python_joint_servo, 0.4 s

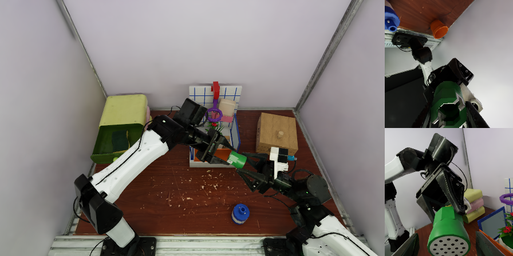R joints 28 37 20 34 -36 23, 189 -94 333, 42 88 20, 90 -37 -23, 67. L joints -42 93 99 -54 49 -101, 211 -51 341, -19 -85 -49, 70 -47 54, 40. Camera -117 54 883, 63 2 -78, 1 -100 -1
right.servo_j([0.489, 0.645, 0.353, 0.600, -0.629, 0.398])
right.gripper.move(0.067)
left.servo_j([-0.728, 1.620, 1.726, -0.940, 0.857, -1.764])
left.gripper.move(0.040)

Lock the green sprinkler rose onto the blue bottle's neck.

right.servo_j([0.491, 0.648, 0.345, 0.617, -0.628, 0.406])
right.gripper.move(0.034)
left.servo_j([-0.726, 1.621, 1.727, -0.943, 0.855, -1.760])
left.gripper.move(0.027)
